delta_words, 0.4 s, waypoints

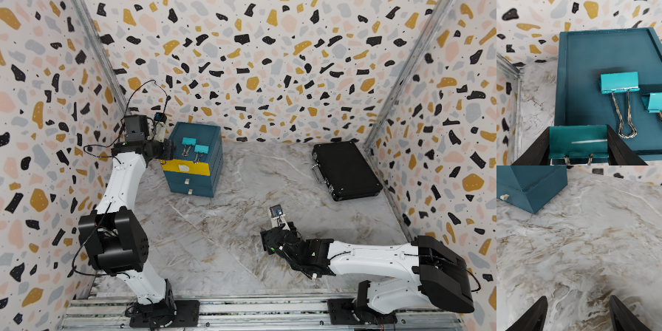R 99 748 375, -28 57 78, 94 -1 34, 61. L -274 617 617, 12 65 75, 98 1 -17, 49. Camera 874, 2 75 66, 100 -3 0

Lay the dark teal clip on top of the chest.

R right 0 close 1 L right 7 up 10 away 12 tipaway 3 cw 2 tipright 1 close 43
